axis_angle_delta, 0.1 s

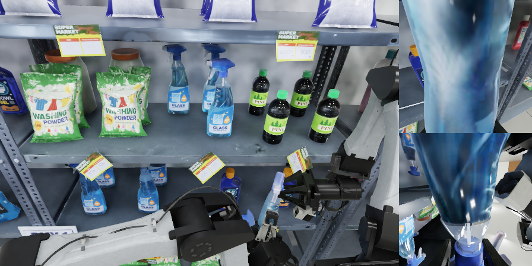R 246 -230 384, 24 95 -19, -97 25 2, 37. L 237 -212 228, 89 -41 -21, -43 -90 -3, 43. Camera -200 58 873, 83 -10 -55, -10 -99 3

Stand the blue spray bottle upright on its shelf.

right position: 0.0 0.0 0.0; gripper: 3.6
left position: 0.0 0.0 0.0; rotation: 0.12 0.25 -0.96 0.1; gripper: 0.2
